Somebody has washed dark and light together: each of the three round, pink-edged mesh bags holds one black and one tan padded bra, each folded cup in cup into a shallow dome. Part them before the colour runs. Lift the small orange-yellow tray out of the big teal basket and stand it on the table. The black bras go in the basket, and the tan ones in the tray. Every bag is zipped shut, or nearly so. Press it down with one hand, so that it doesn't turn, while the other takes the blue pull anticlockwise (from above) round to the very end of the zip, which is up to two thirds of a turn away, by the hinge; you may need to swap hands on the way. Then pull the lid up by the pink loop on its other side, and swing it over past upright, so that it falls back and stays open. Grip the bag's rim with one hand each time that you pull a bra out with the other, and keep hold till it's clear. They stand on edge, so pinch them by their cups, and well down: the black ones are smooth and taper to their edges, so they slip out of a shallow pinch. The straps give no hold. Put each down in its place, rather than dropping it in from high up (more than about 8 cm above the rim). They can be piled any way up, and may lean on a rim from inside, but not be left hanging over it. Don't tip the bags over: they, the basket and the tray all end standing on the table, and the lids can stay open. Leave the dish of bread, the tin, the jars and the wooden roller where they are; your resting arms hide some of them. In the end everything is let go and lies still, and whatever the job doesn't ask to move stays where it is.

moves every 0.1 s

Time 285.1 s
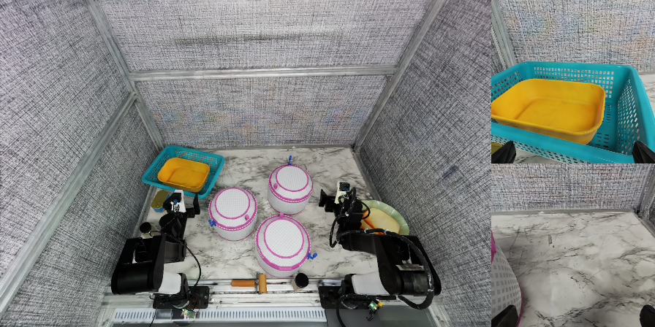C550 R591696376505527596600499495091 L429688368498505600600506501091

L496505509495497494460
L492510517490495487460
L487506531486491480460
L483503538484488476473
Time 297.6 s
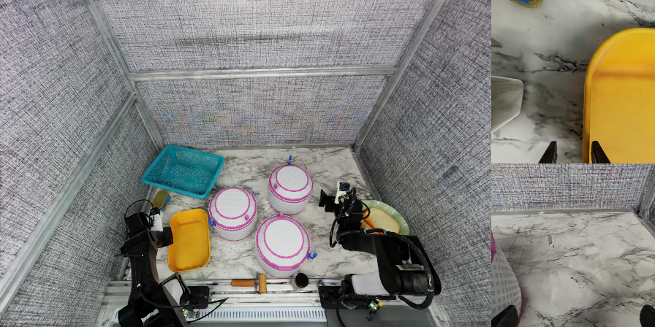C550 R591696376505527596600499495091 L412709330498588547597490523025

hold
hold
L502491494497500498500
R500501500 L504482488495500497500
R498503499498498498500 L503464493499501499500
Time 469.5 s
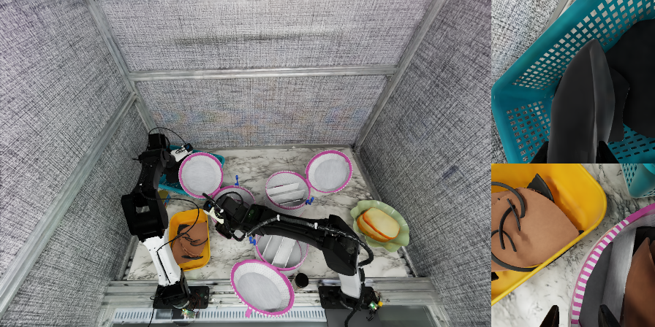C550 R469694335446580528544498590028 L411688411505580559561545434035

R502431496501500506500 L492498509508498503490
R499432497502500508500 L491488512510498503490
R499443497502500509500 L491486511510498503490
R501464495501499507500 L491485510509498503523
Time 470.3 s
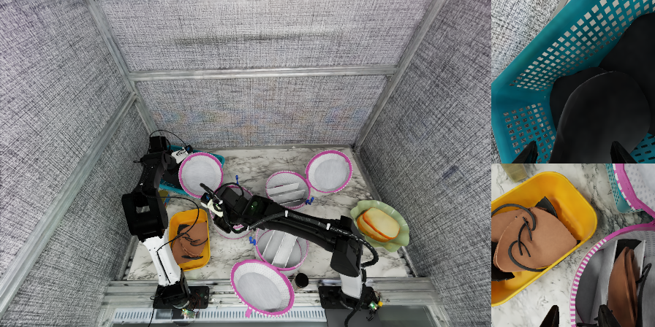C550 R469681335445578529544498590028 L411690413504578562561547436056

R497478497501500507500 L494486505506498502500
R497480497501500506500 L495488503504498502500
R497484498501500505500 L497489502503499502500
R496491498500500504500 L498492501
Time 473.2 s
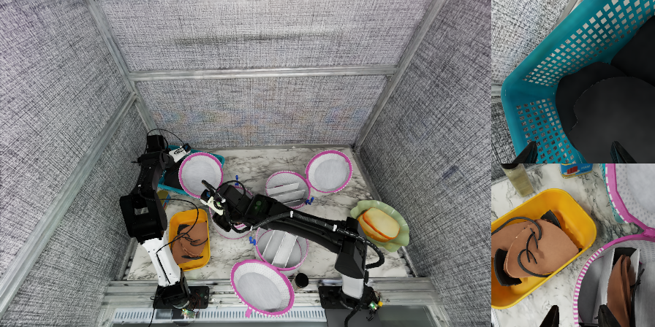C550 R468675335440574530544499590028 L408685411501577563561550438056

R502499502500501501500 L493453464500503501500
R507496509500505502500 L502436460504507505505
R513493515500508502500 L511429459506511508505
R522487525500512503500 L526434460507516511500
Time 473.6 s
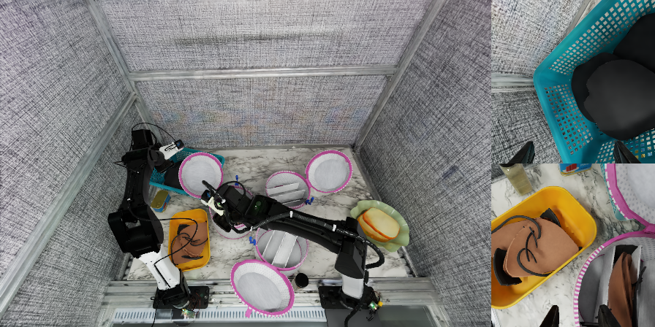C550 R469676335441575530546500589028 L407664400499573569554558439061

R529481532501516505500 L536441461506519514500
R537479539501519505500 L548464464501523513500
R540479539501520504500 L559483466497527513500
R540485538500520503500 L566508464490530511500
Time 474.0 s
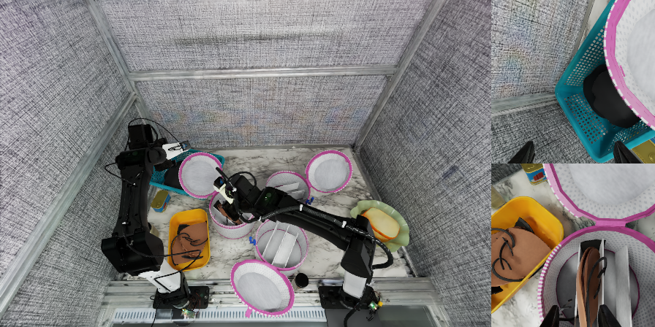C550 R478672346444573540560503580028 L422647389504568573530569434061

R542492536498521501500 L569525460484533511500
R544501533496520498500 L570540454479534509500
R544506531495520496500 L569550449475535508500
R541511526494518495500 L564556445471535507500
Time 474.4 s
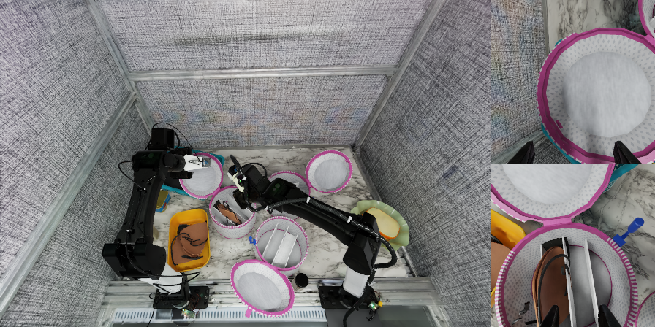C550 R487672356452574546573505568028 L441652379518578560502561421061

R538515523494517494500 L561556442470536507500
R531520520494515492500 L557557441468535506500
R526526518493513491500 L555562441466534506500
R520529516493511490500 L549563446465531506500
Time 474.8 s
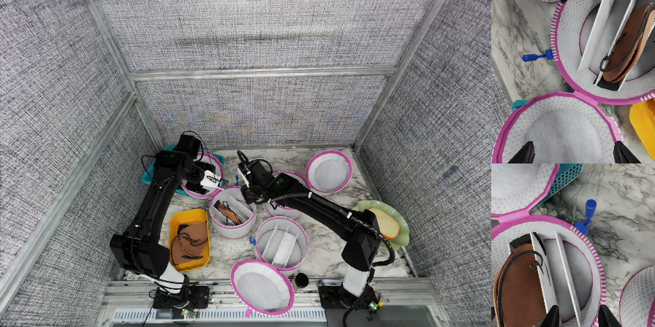C550 R496677362463580548583505556028 L463665362529592528464537414061

R516529515494510490500 L543559449466528506500
R513524513495509491500 L535550456471523505500
R510518513497507493500 L530543460474519505500
R509511511498506495500 L518530470481512503500
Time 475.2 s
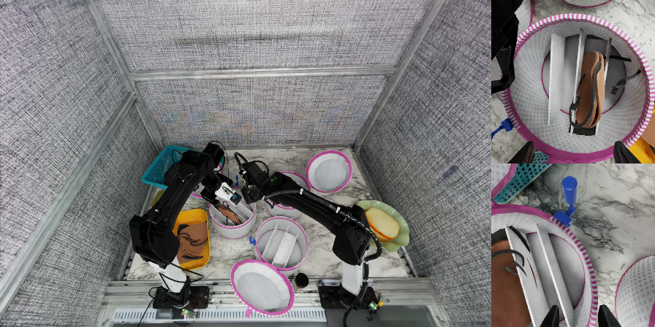C550 R498684365472584545586502551028 L475676353528596501443518420061

R509507508499505496500 L509522478485507502500
R508504507500504497500 L502516484488503502500
R507503506500503497500 L500514486489502502500
R506503506500502497500 L500514487490501502500
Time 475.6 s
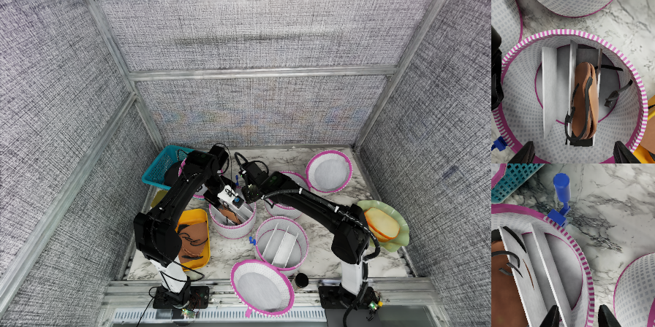C550 R498684365473585546587501550028 L477678351527596496440514422061

R506503506500502497500 L500514488490501501500
R506503505500502498500 L500513490491500501500
R504503503 L500509492494500501500
R502502501 L500505495497500501500
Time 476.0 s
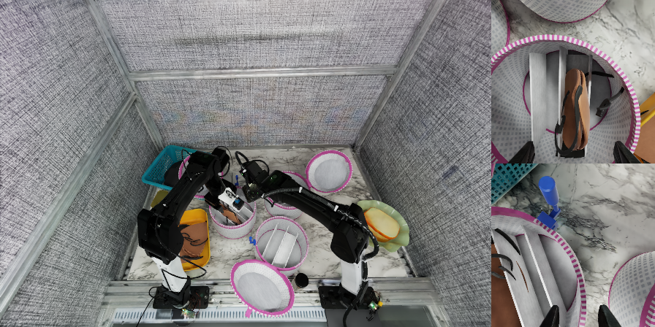C550 R500685367475585546588499548028 L477681349526596489439508421061

R501502500 L500501497
hold
hold
hold
R497510503501501501500 L502505503501500499500
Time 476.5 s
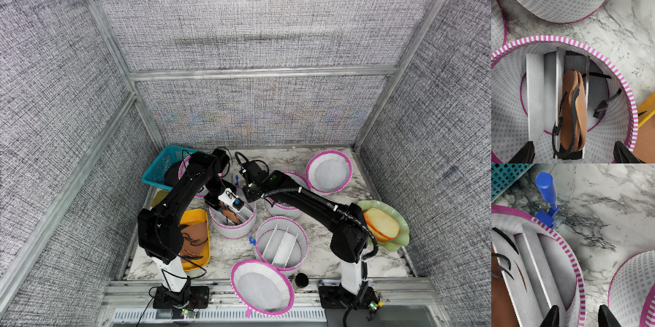C550 R500685367476585546588499548028 L476681348526596488439507421061

R495521506501503502500 L503510505503501499500
R496529505501503501500 L504519506504501498500
R498534503499502500500 L506524508505502498500
R499526501499501500494 L507529508506502498500
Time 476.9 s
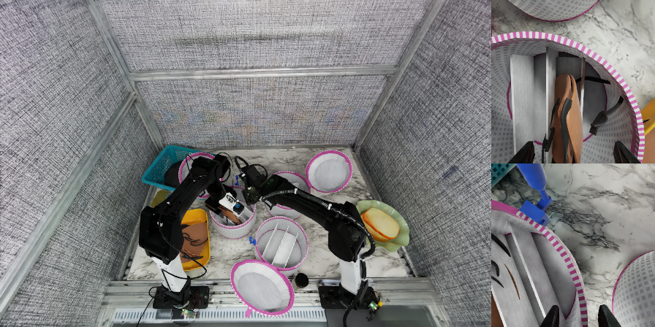C550 R500693368478586546589499546027 L476690347525596485439504421061

R498515501500501501494 L507530508507502497500
R498507501 L506526507506502498500
R498505501 L505520506506502498500
R500506500 L505508508506502497500
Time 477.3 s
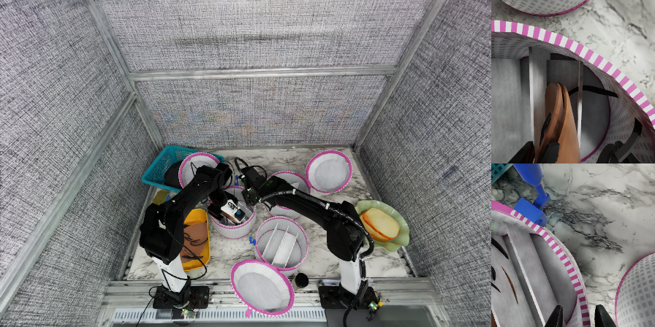C550 R499694368477586546589499546023 L477700346525596484438503421061

R500506499 L504503507505502498500
R501506499 L503498507505501498500
R501506499 L503497506505501498500
R500504499 L503497505504501498500
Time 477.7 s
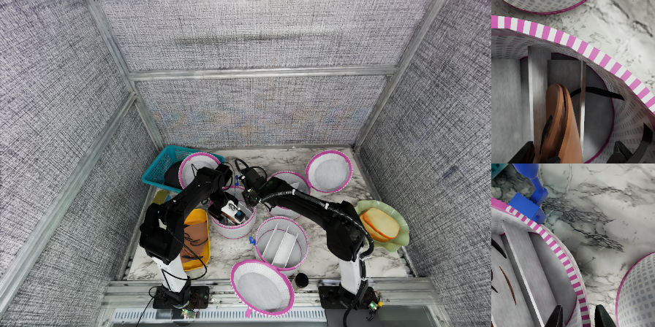C550 R500696368477586546589499545023 L477701346525596485438504422061

L502496505504501498500
L502495505504501498500
L502495504504501499500
L502495503503501499500
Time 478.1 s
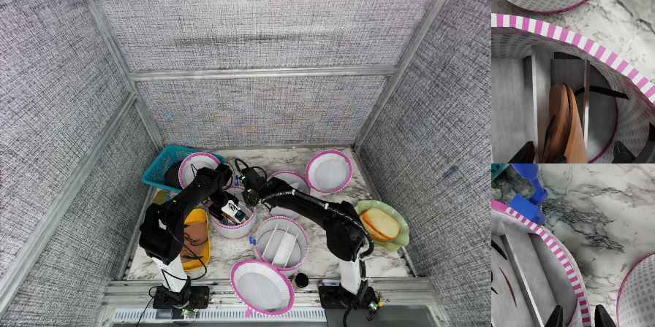C550 R499696368477586546589500545023 L477701347526596487438506422061

L501496502
L500498501
hold
hold
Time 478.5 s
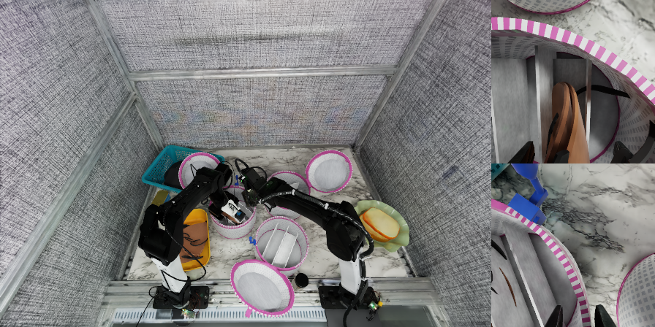C550 R499696368477586546589500545023 L478700347526596488437507423061

R501500500500500499478 L500499500500499500460
R501500500500500499478 L500499500500499500460
R499500499500499500493 L500496500500499500460
R498500499499499501494 L499494500500499501476
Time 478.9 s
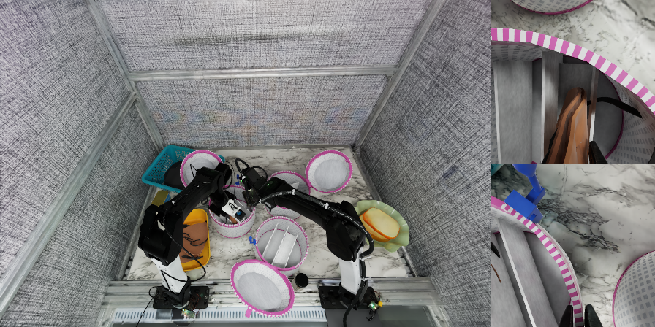C550 R500696369479585547590498544007 L478700348527596489437509423021

R498500499499499501494 L499495498499500501479
R498500499499499501494 L498495498499500501479
R498500499 L498496498499499501480
L498496498
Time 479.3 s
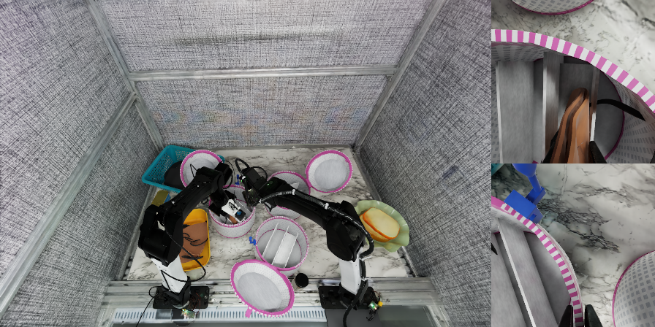C550 R500696369479585547590498544007 L478699348527596489437509423021

L498496498
L498496498
L498496498
L498497498
L498499498
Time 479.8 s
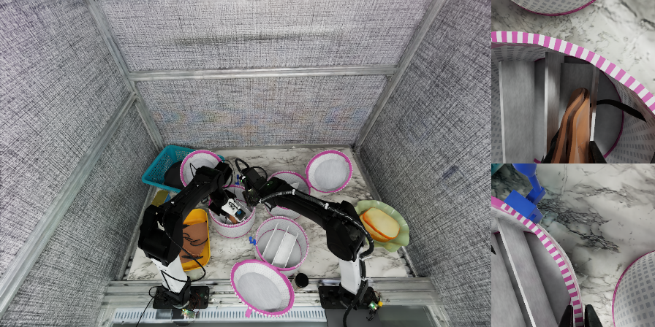C550 R500696369479585547590498544007 L478698348527596489437509423021

L498500498
L498500498
L498500498
L498501498
L498501498
L498501498
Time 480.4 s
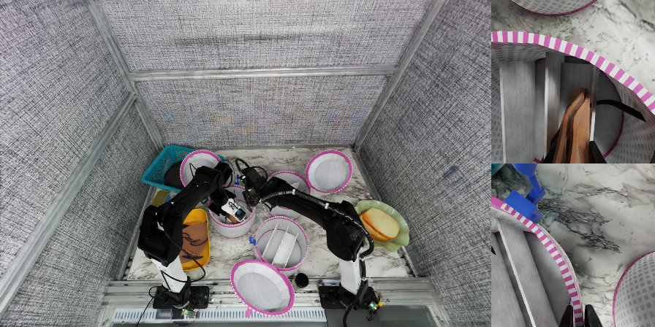C550 R500696369478586547589499545007 L478698348527596489438509422021

L499501499
hold
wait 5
L497493495497501502490
L495484491495501503490
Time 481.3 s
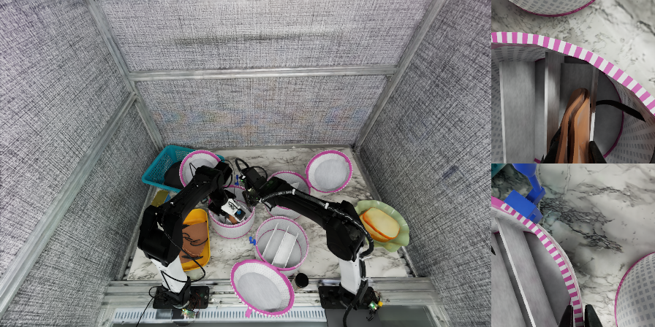C550 R500696368477586546589500545007 L478697347526596488438507422021

L496466491495500503490
R502500502 L496453492495499502490
R503500502 L499440501503492500490
R502500502 L500434511511486497490
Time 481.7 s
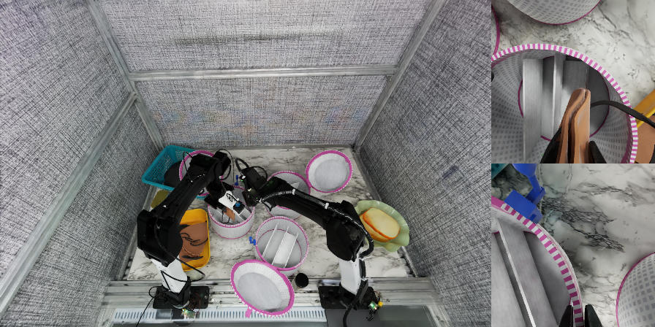C550 R500696368477586546589500545007 L476683346524596488439505421021

R502500501 L496440511514473498490
L492445509515463498490
R502500501 L485455504514455498490
L483463504513451497490
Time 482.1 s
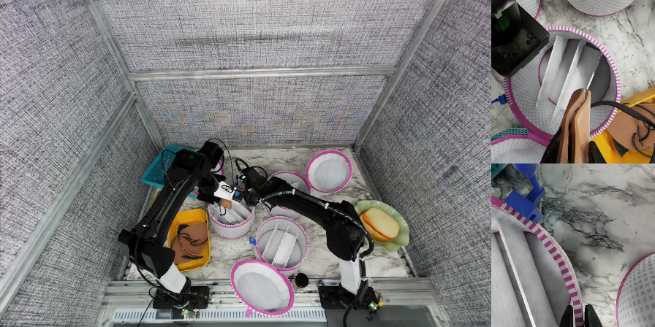C550 R500696368477586546589500545007 L472663346523597510470517406020

L479471503513450495490
L476478503512449494490
L475486506511448494490
L475490511512447493490
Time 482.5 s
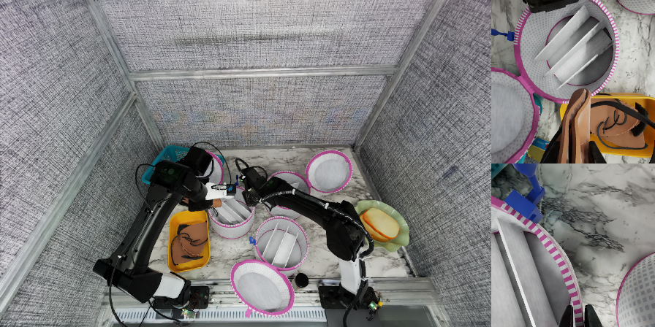C550 R500696368477586546589500545007 L462656339514595527517524404020

L475497515512447493490
L474501516512446493490
L474503516512446494490
L473505516512446495490
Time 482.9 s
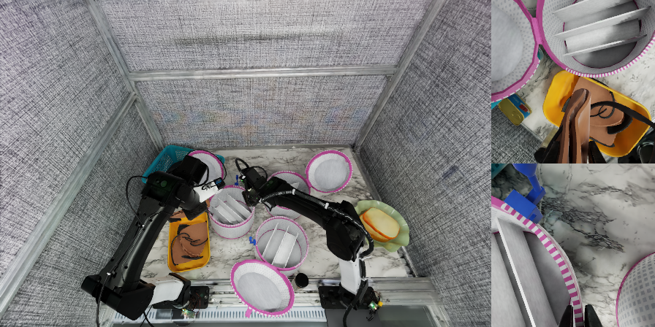C550 R500696368477586546589500545007 L453658336499594533561527425020

L472508515513446496490
L470511512513446498490
L469514510513446500490
L467515507513446502490
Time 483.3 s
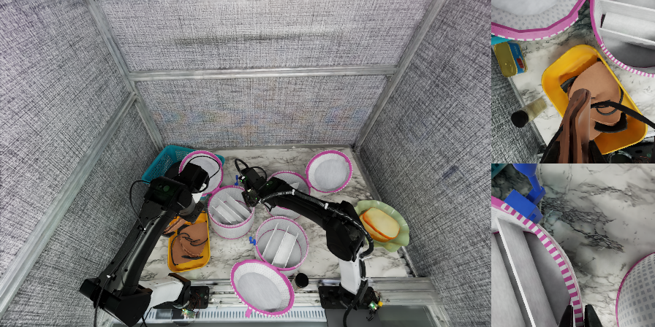C550 R499696368477586546589499545007 L444663334480593531588531465020

L466520505513447506490
L465524503512447510490
R500500500500500500522 L467536503510452514490
R500500499500500500522 L470546504507458517490
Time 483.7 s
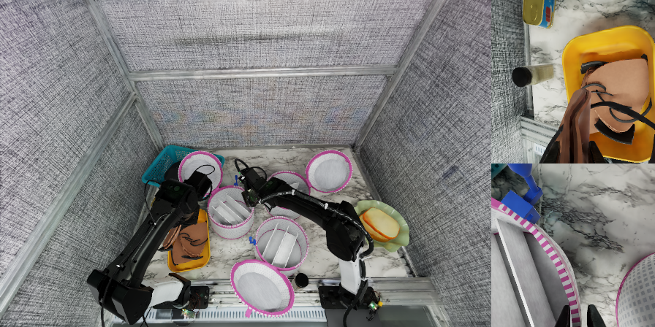C550 R500696368478585547589499545019 L434672330457589518590542509020

R501500498499499500517 L479555506504471515490
R501500496498499499500 L487556510505482511490
R502491494 L494548514508491506490
R504483492497499498500 L497542517510495503490
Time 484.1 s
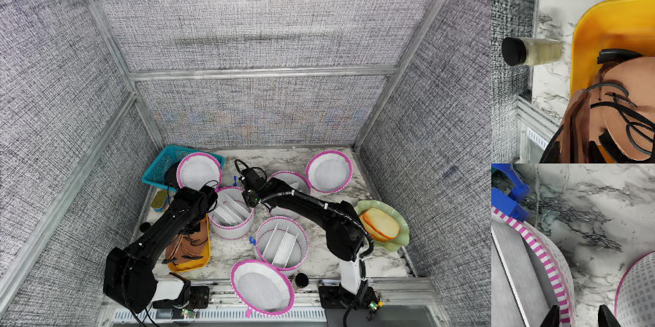C550 R500696368479586547589498545028 L430689326445584504582553522020

R504468491 L499528518510497502490
R502451492499499501500 L499518516508498502490
R500454495 L499509516507499502490
R501465495501499502500 L499507514506500502490
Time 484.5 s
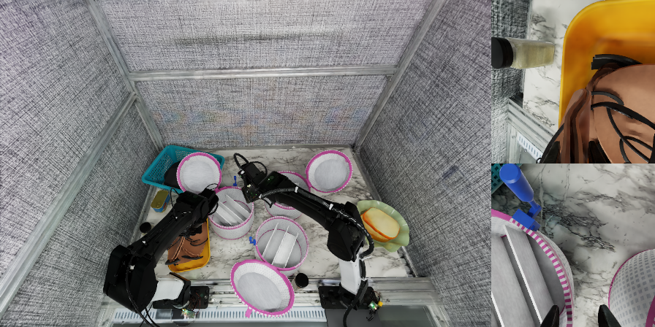C550 R500688368479586547590498544028 L430693328445584506582552525020

R503478494 L498506513505500502523
R503483494 L498506512504500502523
R502483495 L498506511504500503518
R501482495 L498506511504500502500
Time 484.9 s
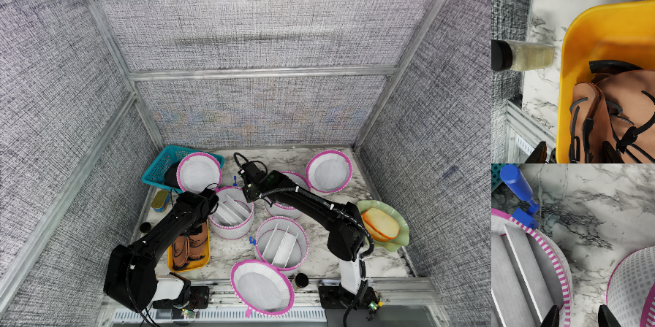C550 R501687368480586546590497544028 L430693328445583507581552526042

R501482495 L498505510503500502500
R501482495 L499503507503500501500
R500482496 L499501505
R498486498 L500501502
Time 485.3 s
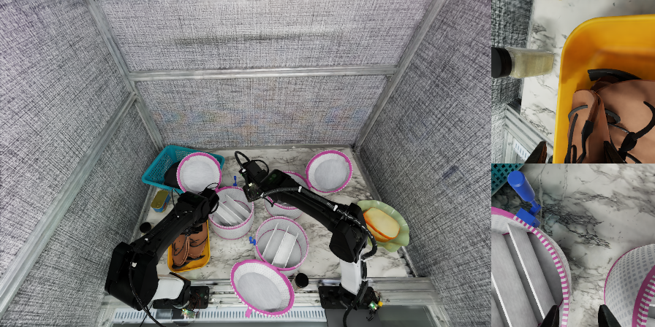C550 R501685367479586547590497544028 L429694330444582509581552528042

R497493499
R498500498
R498504498
R498504499
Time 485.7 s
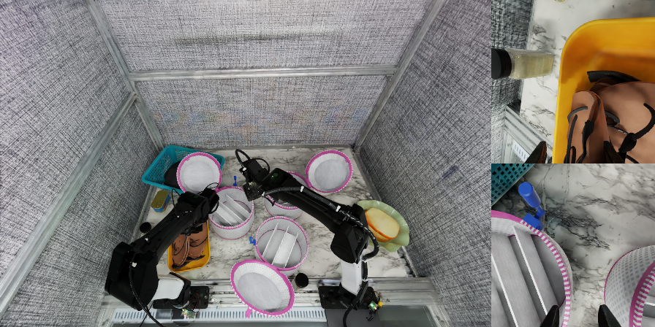C550 R501682367478585547590499544028 L429695331444582510581552528042

R498503499
R498503500
R499503500
R499503500
R499503500
R499503500
R499503500
R499503500
R499502500
R500503501
R500502501
R500502501
R500502501
R500502501
R500502501
R500502501
R500502501
R500502501
R500502501
R502499498 L504492495498498501500
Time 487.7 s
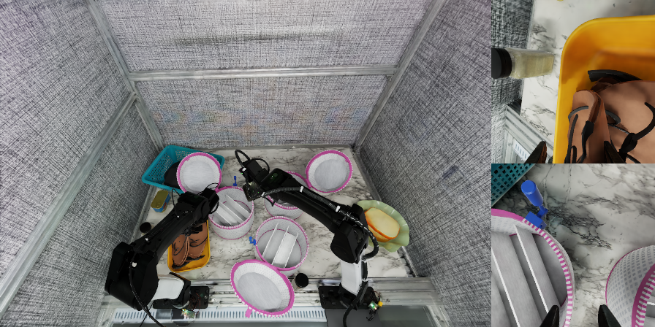C550 R501682367478585547589499545028 L429695330443582509580553528042

R505496495 L508484490497496502500
R511490489 L515472492498497501500
R518484482 L522465496500499500500
R523476476 L519463498503502497500
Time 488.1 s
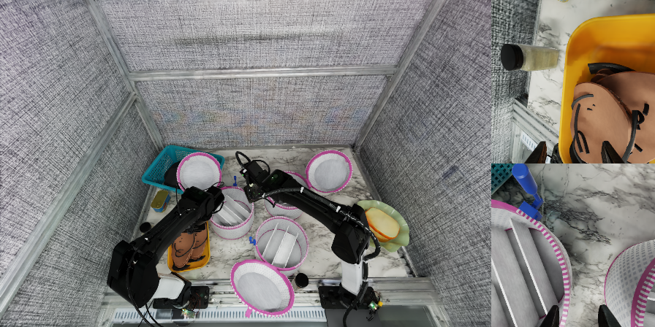C550 R503683365479587545589498545028 L434686330443582509580553526042

R526467473 L514465498505504494500
R524466473 L506468495508504492500
R523473474 L503467494511506490500
R518485480 L503476496508505493500
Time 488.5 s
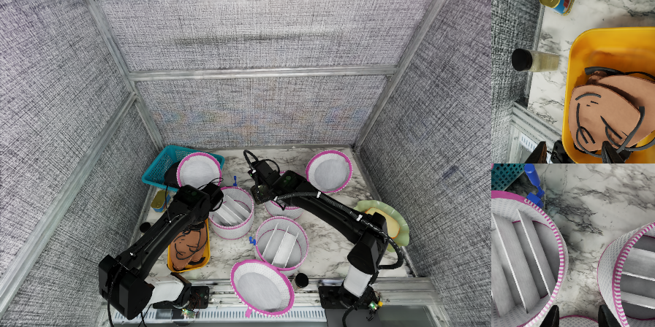C550 R508674359476585547589499545028 L435677328449584519585546528042

R513493486 L504486499504504496500
R509496491 L505495502501502498500
R508496492 L506498503
R507495493 L506498504
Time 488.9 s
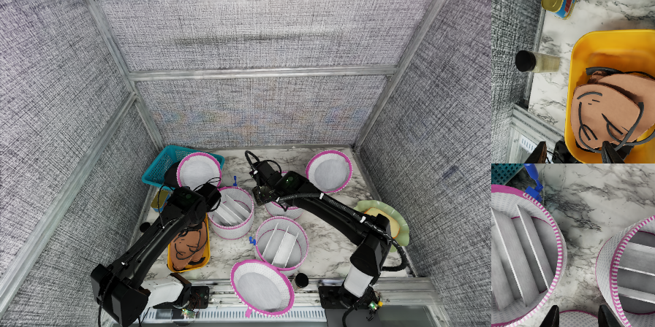C550 R510674358477585547589499545028 L435675327450584521586544527042

R507495493 L506498504
R506494494 L505498504
R505494496 L503499503
R503495498 L502500502
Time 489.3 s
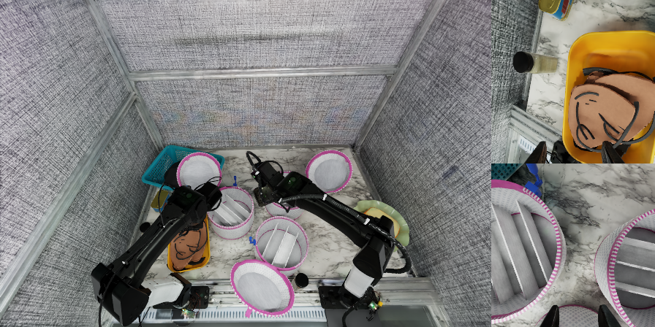C550 R511673356477585547589499545028 L436674328451584522586543526042

L501500502
L501500502
R500502501 L501500502
hold
hold
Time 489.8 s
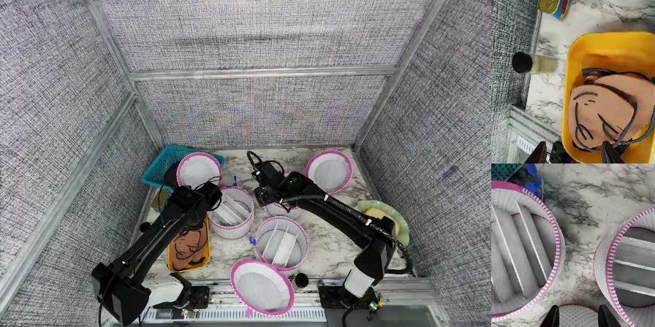C550 R511672356477585547589499545028 L436674328451585522586543527042

hold
hold
hold
hold
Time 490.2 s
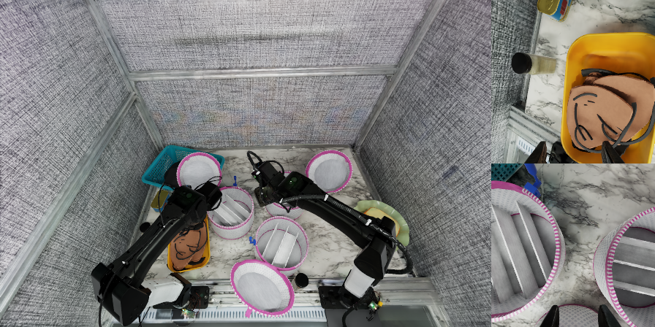C550 R511672356477585547589499545028 L436674328452585522587542527042

hold
hold
hold
hold
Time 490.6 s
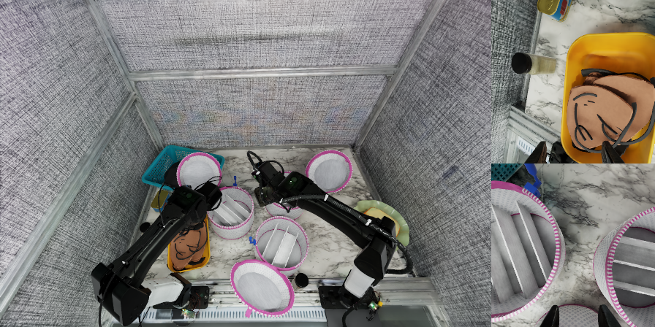C550 R511672356477585547589499545028 L436674328452585522587542527042

hold
hold
hold
hold
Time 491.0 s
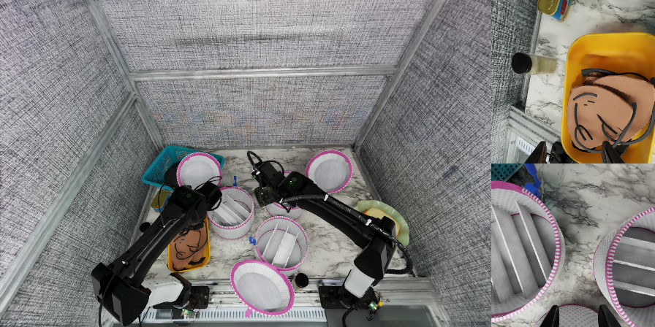C550 R511672356477585547589499545028 L436674328452585522587542527042

done
